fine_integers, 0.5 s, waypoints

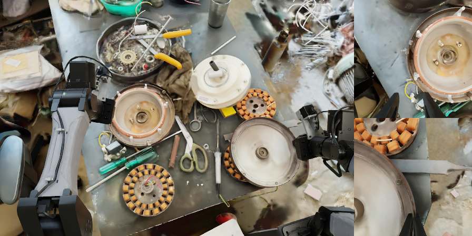R 249 -348 54, 45 11 -89, -1 -99 -12, 4. L 479 190 134, 32 -11 -94, -44 -90 -5, 35. Camera 77 84 924, 37 -11 -92, -28 -96 0
24866,-34822,5368,-29413,551,-6947,350,47947,19050,13394,29816,-7000,5376,3514

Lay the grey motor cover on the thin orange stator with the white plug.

23640,-34197,4521,-29146,705,-6247,0,50070,17459,12440,29479,-7790,5638,2984
